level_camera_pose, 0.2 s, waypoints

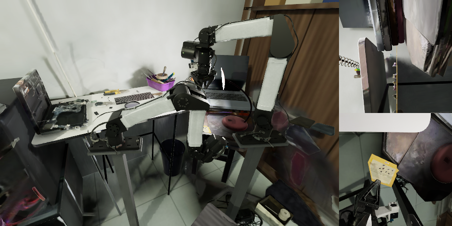R 162 304 734, 8 97 24, 91 -17 37, 35. L 180 539 680, 8 7 99, -10 99 -6, 0. Camera 589, 0 52 85, 100 0 0
R540576433508597524591483537035 L545635420508507599490599494000

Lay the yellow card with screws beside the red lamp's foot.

R540576433508597524591483537036 L554634420514504599500600496000
